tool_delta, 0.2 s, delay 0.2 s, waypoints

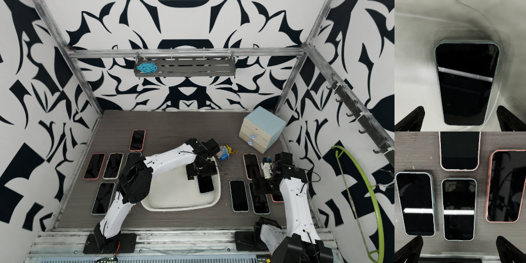R 296 780 311, -1 98 20, 100 1 2, 90. L 29 834 398, 12 99 2, 98 -12 16, 90. Camera 885, 0 78 63, 100 0 0

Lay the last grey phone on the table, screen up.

R498499492499496500501 L503501507500499501501
